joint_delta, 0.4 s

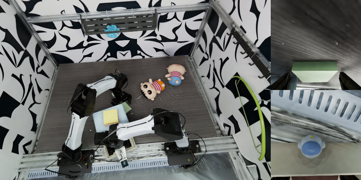R joints 86 112 77 -54 -2 -112, 24 56 31, -3 2 -100, -29 96 3, 75. L joints -36 132 101 -68 24 -69, 293 16 17, -33 -25 -91, 59 -81 1, 78. Camera -170 -38 909, 55 -3 -83, -8 -100 -2

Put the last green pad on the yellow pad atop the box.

R501510494506516506512 L500500500500500500499
